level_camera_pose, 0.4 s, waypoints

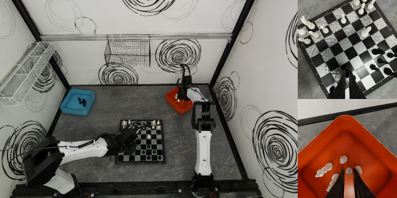R 257 861 734, 8 86 50, 99 1 -16, 18. L -97 839 358, 25 87 43, 87 0 -49, 8. Camera 896, 0 77 64, 100 0 0
R564715433508586550599501484018 L476710339525587543587500451008

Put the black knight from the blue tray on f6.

R564717432507587549599501484018 L476711340525587543587500451004
